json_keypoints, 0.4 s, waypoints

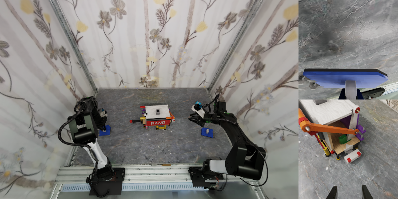R 309 -237 176, 41 71 -58, 87 -50 1, 30. L 270 377 82, -29 -23 -93, 1 -97 24, 12. Camera -127 63 893, 64 -2 -77, -1 -100 1
{"right": {"points": [259.8, -322.0, 244.8, 287.2, -224.7, 175.4, 331.0, -249.7, 175.9]}, "left": {"points": [303.9, 404.3, 193.7, 269.7, 361.4, 85.7, 269.5, 392.3, 78.2]}}

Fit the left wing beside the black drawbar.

{"right": {"points": [261.2, -321.5, 245.5, 288.2, -224.0, 176.2, 332.0, -248.9, 176.6]}, "left": {"points": [312.3, 361.7, 218.5, 303.5, 299.0, 116.0, 314.0, 313.9, 107.9]}}
